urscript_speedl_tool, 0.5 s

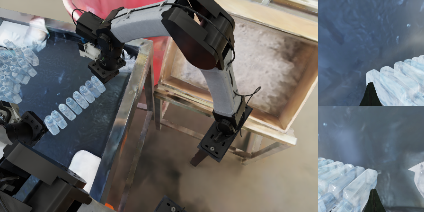R -182 691 365, -34 92 -18, 58 36 73, 0. L -347 694 201, 16 91 37, 65 -38 65, 0. Camera 732, 0 93 37, 100 0 0

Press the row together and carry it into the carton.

speedl(in_tool([0.000, -0.035, 0.015, 0.01, -0.01, 0.01]), a=5) # right
rq_move(255) # right
speedl(in_tool([-0.001, 0.034, 0.017, 0.00, 0.00, 0.00]), a=5) # left
rq_move(255) # left
